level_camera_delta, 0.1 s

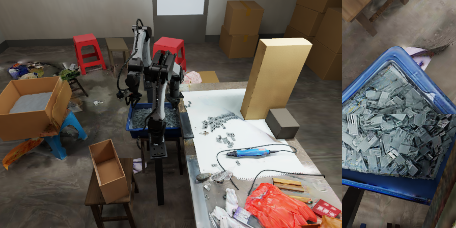R 21 821 1045, -1 100 -6, 96 3 28, 12. L -250 800 1038, -25 92 -31, -76 1 65, 44. Camera 1091, 0 64 77, 100 0 0

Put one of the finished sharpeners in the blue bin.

R479498504506509499488 L530493543506489497501
